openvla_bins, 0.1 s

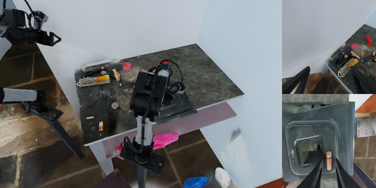R 143 43 930, 30 53 79, 30 74 -61, 30. L -475 -303 888, 37 -24 90, 90 32 -29, 94. Camera 806, 0 -63 -77

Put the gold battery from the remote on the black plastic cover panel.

127 124 123 128 128 128 80 128 128 128 128 128 128 255
